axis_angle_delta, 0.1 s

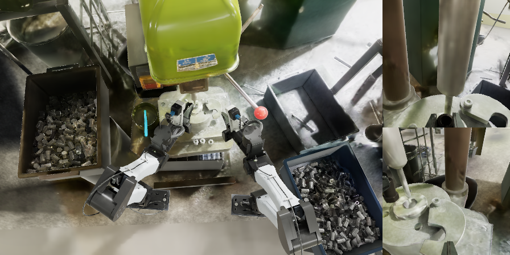R 309 -71 181, 80 54 -24, 56 -83 -1, 0. L 332 58 195, 89 -46 -4, -45 -89 9, 16. Camera -102 -1 1170, 34 5 -94, 7 -100 -3

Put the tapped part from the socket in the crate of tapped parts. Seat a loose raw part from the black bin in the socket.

left position: 0.1 -0.1 -0.3; rotation: 0.87 0.30 0.40 1.1; gripper: 0.0
